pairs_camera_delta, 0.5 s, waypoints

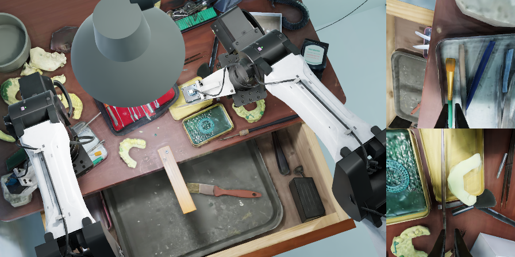R 75 -85 1085, -19 14 97, -33 -94 7, 13. L -229 77 1049, 3 41 91, -55 -76 36, 10. Camera 1065, 0 -25 -97

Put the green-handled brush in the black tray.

R: position x=+7 y=+15 z=+25 rotation rx=-3.6 ry=+2.8 rz=-0.2 grip=-1 | L: position x=+1 y=+8 z=+15 rotation rx=-2.3 ry=+0.9 rz=+0.3 grip=-1
